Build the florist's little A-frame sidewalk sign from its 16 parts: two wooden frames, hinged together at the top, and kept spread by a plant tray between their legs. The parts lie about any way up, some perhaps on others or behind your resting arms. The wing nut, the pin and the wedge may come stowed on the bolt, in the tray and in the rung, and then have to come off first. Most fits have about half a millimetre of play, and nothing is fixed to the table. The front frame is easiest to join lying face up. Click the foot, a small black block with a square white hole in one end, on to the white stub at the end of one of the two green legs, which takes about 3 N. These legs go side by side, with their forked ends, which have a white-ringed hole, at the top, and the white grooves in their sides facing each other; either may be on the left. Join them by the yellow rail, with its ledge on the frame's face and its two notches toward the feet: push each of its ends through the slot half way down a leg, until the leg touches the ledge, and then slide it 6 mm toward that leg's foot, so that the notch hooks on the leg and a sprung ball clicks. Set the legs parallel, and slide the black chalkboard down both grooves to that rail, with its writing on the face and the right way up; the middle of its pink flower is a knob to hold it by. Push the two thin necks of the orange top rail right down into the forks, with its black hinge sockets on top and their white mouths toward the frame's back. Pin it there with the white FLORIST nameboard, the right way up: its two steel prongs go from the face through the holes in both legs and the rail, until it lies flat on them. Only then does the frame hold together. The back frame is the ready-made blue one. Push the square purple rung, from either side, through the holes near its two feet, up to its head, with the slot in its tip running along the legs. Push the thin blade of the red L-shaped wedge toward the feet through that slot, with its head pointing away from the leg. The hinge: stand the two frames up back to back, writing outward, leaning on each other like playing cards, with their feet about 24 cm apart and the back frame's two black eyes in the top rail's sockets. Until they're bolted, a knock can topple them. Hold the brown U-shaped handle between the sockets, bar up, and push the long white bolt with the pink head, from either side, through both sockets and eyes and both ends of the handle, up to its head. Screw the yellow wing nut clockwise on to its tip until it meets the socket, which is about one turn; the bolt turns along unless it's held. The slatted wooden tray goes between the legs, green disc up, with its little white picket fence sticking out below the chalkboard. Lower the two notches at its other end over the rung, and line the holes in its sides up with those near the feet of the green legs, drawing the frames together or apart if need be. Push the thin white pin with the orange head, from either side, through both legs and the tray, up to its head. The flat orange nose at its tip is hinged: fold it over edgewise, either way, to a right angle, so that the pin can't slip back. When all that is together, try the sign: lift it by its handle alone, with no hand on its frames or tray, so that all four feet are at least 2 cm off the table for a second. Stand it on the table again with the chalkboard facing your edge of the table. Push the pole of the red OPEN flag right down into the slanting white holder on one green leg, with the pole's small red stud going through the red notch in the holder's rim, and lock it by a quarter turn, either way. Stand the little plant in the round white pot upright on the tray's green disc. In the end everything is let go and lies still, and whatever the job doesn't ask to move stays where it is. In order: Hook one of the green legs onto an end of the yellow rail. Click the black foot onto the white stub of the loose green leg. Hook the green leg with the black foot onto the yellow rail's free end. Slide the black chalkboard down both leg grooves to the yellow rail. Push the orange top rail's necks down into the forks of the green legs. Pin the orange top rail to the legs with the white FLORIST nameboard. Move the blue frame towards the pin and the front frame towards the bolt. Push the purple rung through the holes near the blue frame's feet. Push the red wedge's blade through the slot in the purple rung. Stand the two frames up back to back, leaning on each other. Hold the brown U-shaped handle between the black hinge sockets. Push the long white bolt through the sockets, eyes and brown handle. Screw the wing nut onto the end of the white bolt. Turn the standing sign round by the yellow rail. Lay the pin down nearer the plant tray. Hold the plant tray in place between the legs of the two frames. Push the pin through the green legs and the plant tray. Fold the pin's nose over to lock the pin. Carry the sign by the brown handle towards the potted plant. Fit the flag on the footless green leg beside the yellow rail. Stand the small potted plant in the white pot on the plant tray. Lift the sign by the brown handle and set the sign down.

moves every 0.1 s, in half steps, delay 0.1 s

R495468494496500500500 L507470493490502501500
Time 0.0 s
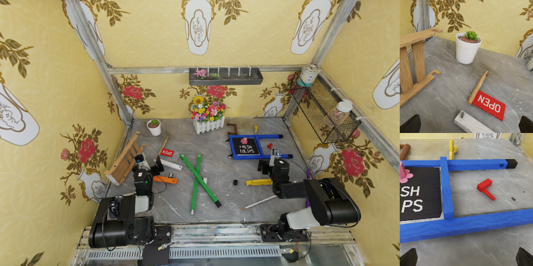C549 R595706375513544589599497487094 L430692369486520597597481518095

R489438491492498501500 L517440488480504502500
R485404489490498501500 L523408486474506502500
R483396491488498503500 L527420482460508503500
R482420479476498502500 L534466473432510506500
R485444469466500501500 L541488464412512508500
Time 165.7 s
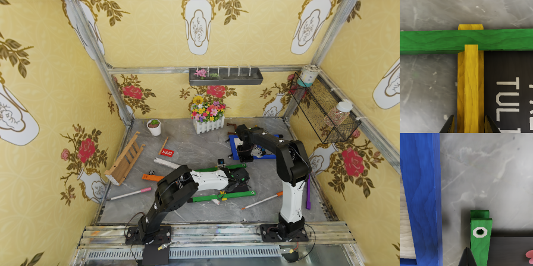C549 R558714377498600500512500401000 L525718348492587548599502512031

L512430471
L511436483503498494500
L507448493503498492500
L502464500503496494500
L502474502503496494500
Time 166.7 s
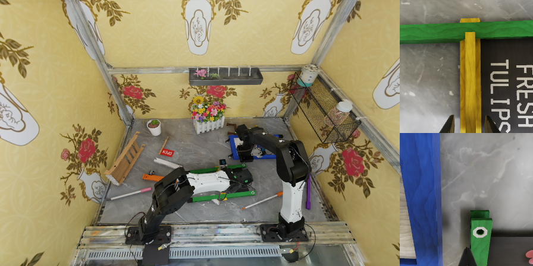C549 R558714377498600500512500401000 L526710344493588548599502511031

L502494504
hold
L496504500
L498504500
L498504500
L498504500
L498504500
L498504500
L498504500
L498504500
L498504500
L466498523494490501500
L432492546486480499500
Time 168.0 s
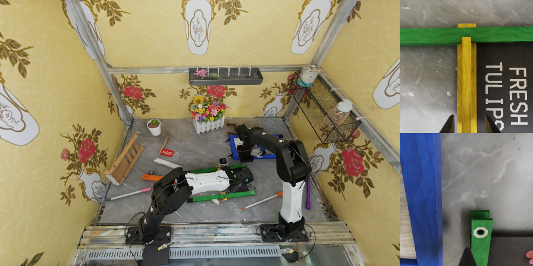C549 R558715377498600500512500401000 L526709344494587549599500512031

L393484567478468498500
L370478574473462494500
L372480555471464492500
L383490534469470491500
L379506519467470487500
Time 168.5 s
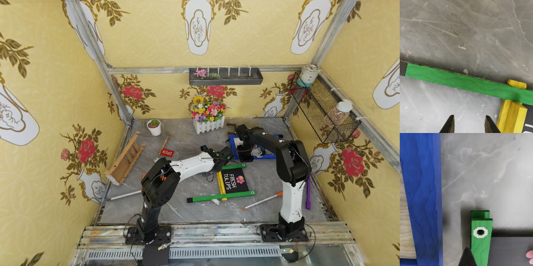C549 R558715377498600500512500401000 L505704361486591538593499537031

L369516515464466483500
L356522508464460479508
L356522505466458475508
L361524490469456469508
L368522481471454464500
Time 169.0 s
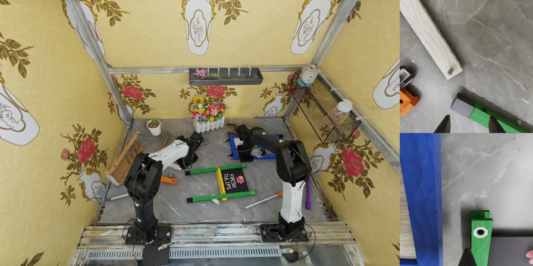C549 R558715377498600500512500401000 L474706367486598516576500565039

L381518470476456460506
L395514467480458460500
L398512453486452453506
L393510447490446449500
L398508439494444448505
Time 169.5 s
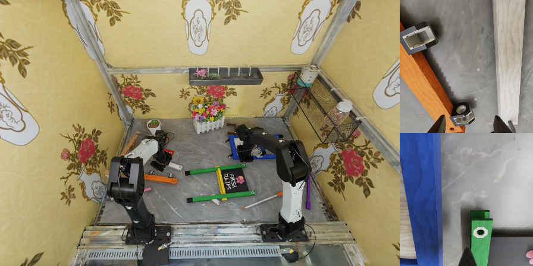C549 R558715377498600500512500401000 L444709362504600502545497589048

L411504444499444448500
L459500461503468462500
L498498480504488472500
L526496496504504482500
L528498498503506486500
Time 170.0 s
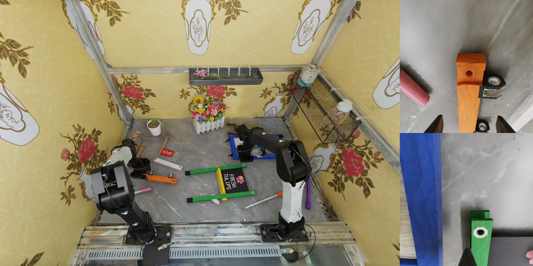C549 R558715377498600500512500401000 L426709354521598505514492599052

L524500496501504488500
L522500494501504490500
L518500494501504492500
L512500495
L506498499
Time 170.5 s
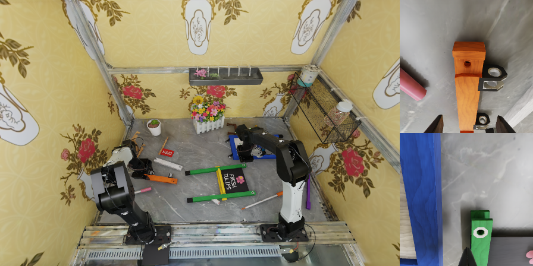C549 R558715377498600500512500401000 L429709354527596505515490598052

hold
hold
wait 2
L504516500
L508532499
L506530501
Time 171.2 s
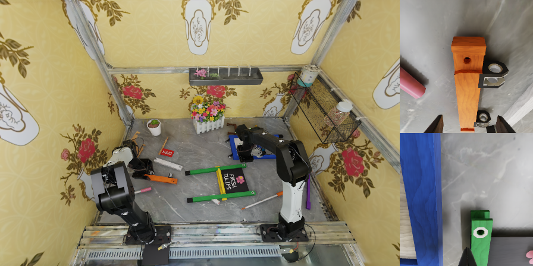C549 R558715377498600500512500401000 L430710353528596505516490598052

L503530508
L499530514502498504500
L501536512
L503536510
L499532510
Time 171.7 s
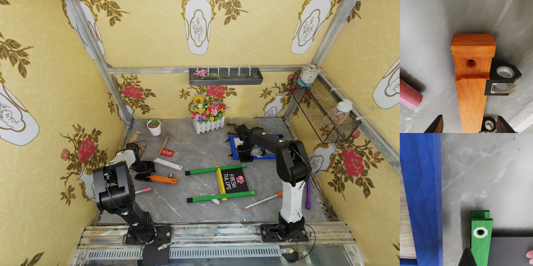C549 R558715377498600500512500401000 L432714353528596505518490598052

L497530508
L497530510
L499534508
L499532506
L497526506
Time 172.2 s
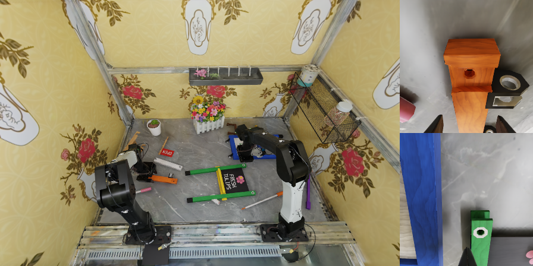C549 R558715377498600500512500401000 L433717353528596505518489598052

L497518506
L495516506
L496516504
L494516505
L496512502
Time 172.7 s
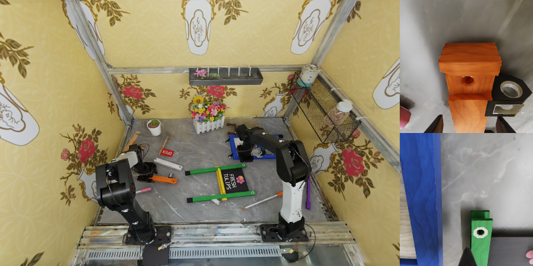C549 R558715377498600500512500401000 L433719354527596506517489598052

L496508500
hold
hold
hold
hold
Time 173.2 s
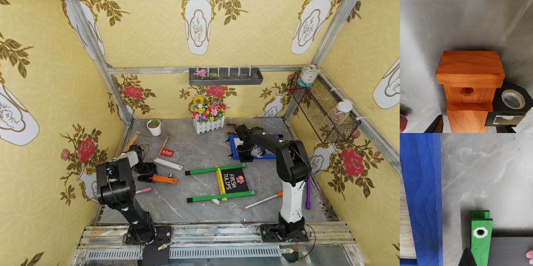C549 R558715377498600500512500401000 L433720354527596506516490598052

L500500498500500498460
L500500498500500498460
L500500500500500500466
L502500500500502500473
L500500500500502500473
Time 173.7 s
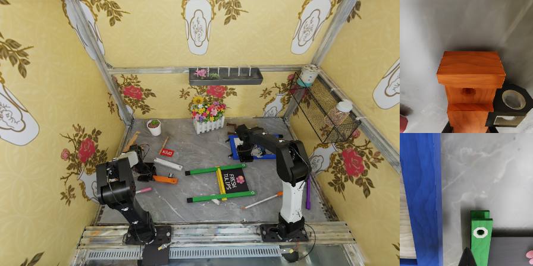C549 R558715377498600500512500401000 L433720354527596505516490598028

L500500500500500500473
L500478500
L502456500
L500438498
L498424504
L499434508
L501452506
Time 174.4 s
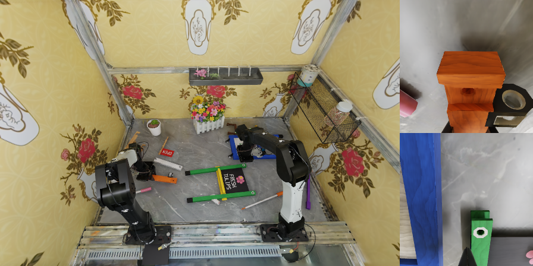C549 R558715377498600500512500401000 L433715354527596504516492598028

L500470500
L500476502
L499476506
L499476510
L499476510
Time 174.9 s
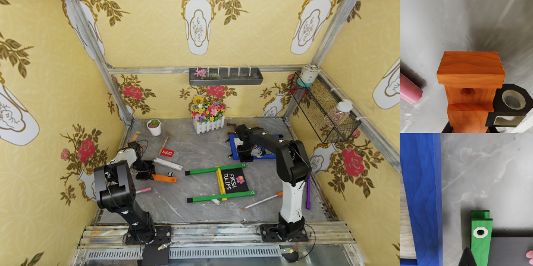C549 R558715377498600500512500401000 L433713353527596503517493598028

L499482510
L498490504
hold
hold
hold
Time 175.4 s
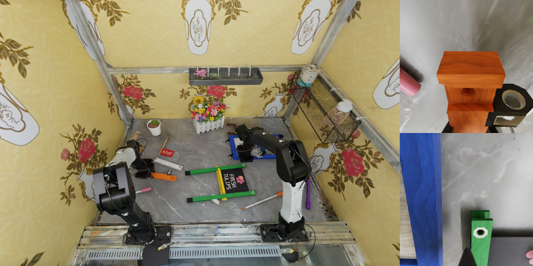C549 R558715377498600500512500401000 L433710354527596505517490598028

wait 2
R468472503505492516514 L516490523520520500490
R436444506513484531508 L532480543538540503490
R410414508518478547508 L547466560557556505490
R390386510523474556500 L556460565565564504490
R378356505530468564509 L564454567573572508490
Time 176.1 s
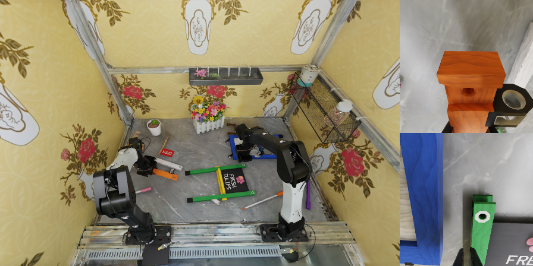C549 R553711376488599501516503401009 L437706359526595516533476591028

R372340501532464567507 L570448570579578509490
R379338492532462567509 L578438567585582513490
R386340486530462566506 L582426567592584516490
R393336473530458564510 L581420557590578516490
R397326465532456565508 L579418551588574516490
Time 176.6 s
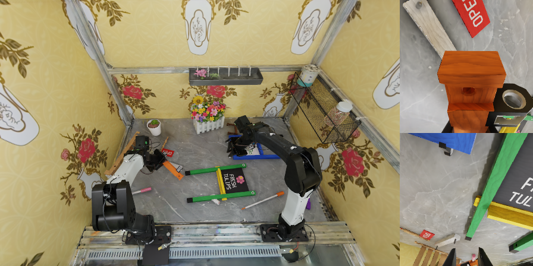C549 R534690375456589509528523407024 L450696368535584542569447549028

R404322456534454565510 L580408541592572518490
R413322451534456563506 L585400535598574520490
R422316438536454563510 L592388520604574523490
R427312428538452563507 L594378514608574523490
R437314419538450563509 L592372500612570522490
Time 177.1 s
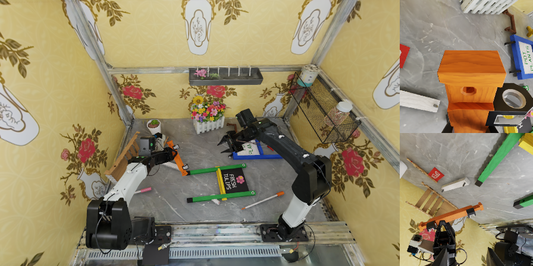C549 R520667367429570506537544418040 L466681371550562560583446486028

R447316416537452561506 L589368488616568522490
R459324415537452559509 L582374475614560522490
R466328411537452557506 L575376467610554519490
R476364430532462545500 L572374454614552518490
R484398451525474534500 L571370440620550518490
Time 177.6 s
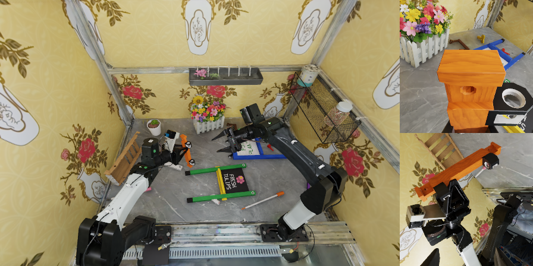C549 R513643355412548496538565434053 L481662366569532564571480433028

R489428469520482524500 L565370422626548515490
R492440479518486521500 L560368408630546513490
R492444481518488519500 L548378403627540509490
R492444483518488519500 L542386402621534506490
R495448484515490515500 L531398399617528504490
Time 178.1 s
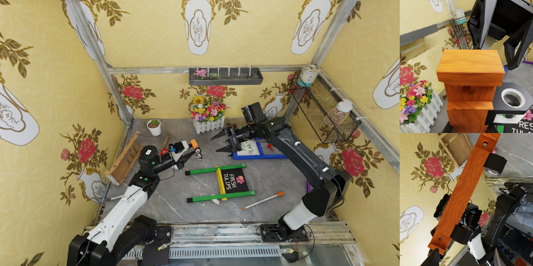C549 R511638352410542493537570439053 L493642351586500551548536420028

R497458488513494511500 L525406393614526500490
R499478492507496507500 L514432425586516499490
R500496496 L506456455558508497490
R500508502 L500476482534502497490
R500514504 L499488492522500498490
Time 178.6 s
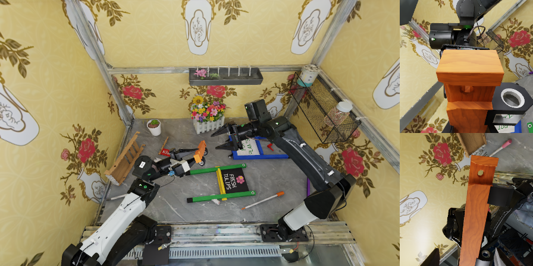C549 R511630350407536492534577446053 L497630337592481534537571440028

R500514504 L499492494518500496490
R500514504 L500494496516500497490
R500514504 L500494496512500497490
R500514504 L500492498510500497490
R500510504 L500490496506500497490
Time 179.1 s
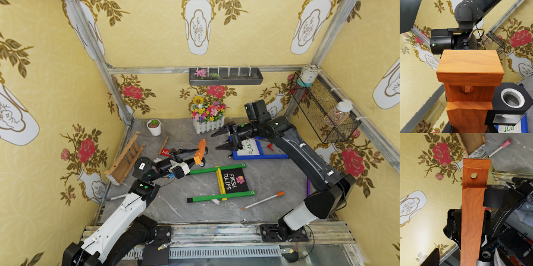C549 R511631350407536491535577446053 L497629337592479532537575444028

R500508504 L500496498
R500504504
R500504504
R500504504
R498504504
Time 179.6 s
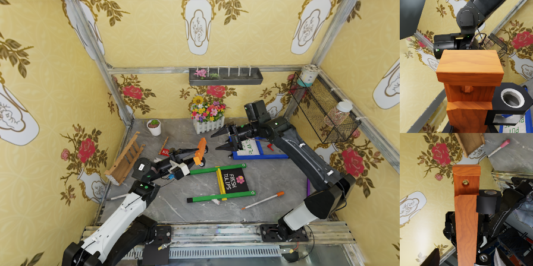C549 R511632350407536491535576445053 L497628336592477531537576447028

R498504502
R500504502
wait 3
R486506499502502496500
R472510498504504496500
R464512499504504496500
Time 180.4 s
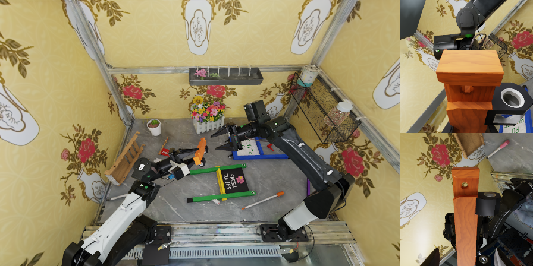C549 R511632350407537492535576445053 L497628336592477531537576447028

R462510501
R468508507
R473506508
R478504506
R480502506
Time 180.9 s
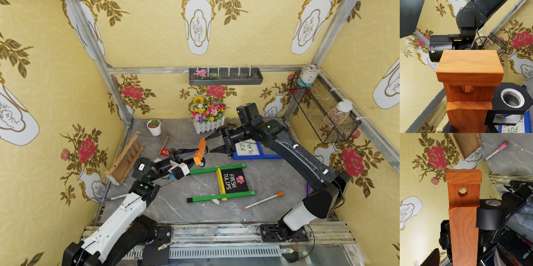C549 R505635349408539492537575445053 L497629336592477531537575446028

R480502504
R478504504
R478504502
R484502503
R490498505
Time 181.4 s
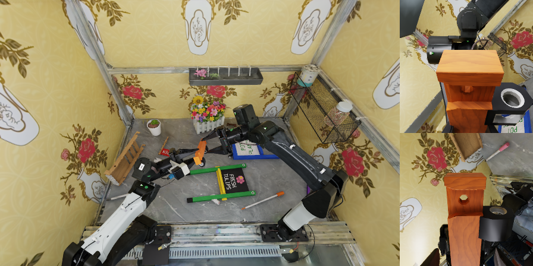C549 R502636349408539493537575445053 L497629336592477532537575446028

R492496505
R494496503
R494496503
R494496503
R496498500
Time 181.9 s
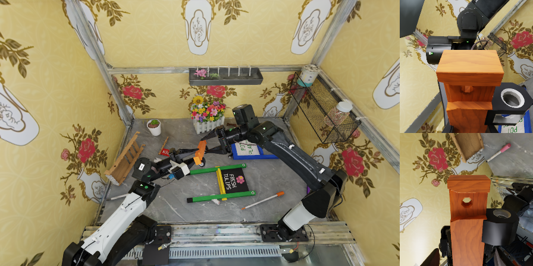C549 R501636349408539493536575445053 L497629336592477532537575446028

hold
hold
hold
R500502500500500498460
R500502500500500498460
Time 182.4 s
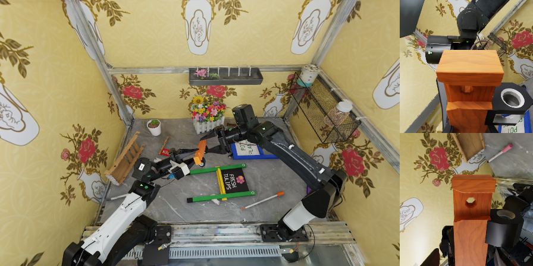C549 R501636349408539494536576446043 L497629336592477532537575446028

R500502498500500498466
R500498500502500500474
R500498500502500500474
R500498500500500500474
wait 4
L500500500500502500522
L500500500500500500522
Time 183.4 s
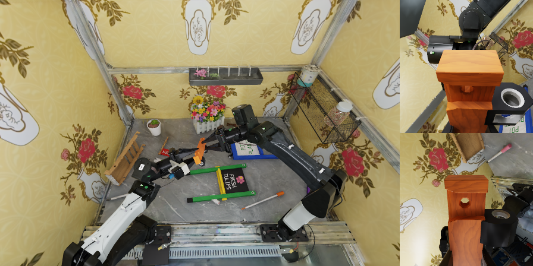C549 R501636349408539494536576445027 L497628337592477532538575446028

L500500498500500500520
R502494500
R502494502
R502494502
R502494502 L486502495
R502494500 L473506492
R502496500 L467508489
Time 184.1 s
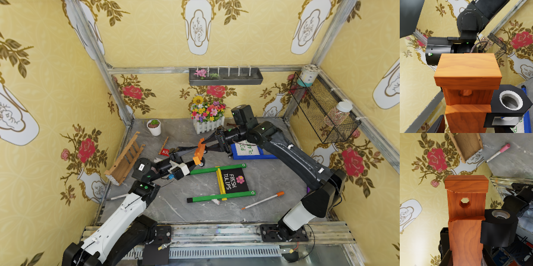C549 R500637349408540493537575445027 L497629336592477531537575446049

R502496500 L471508492
R502496500 L477508494
R500496498 L481506494
R500496498 L480506496
R500496498 L481504494
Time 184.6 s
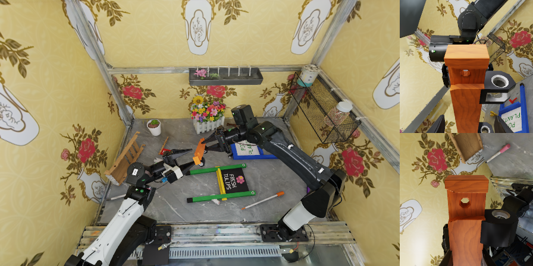C549 R500637349408540493537575445027 L492630334592477532537575446049

R500496498 L482506496
R500496498 L484506495
R500496500 L488504499
R500496500 L492500499
R500496498 L494500503
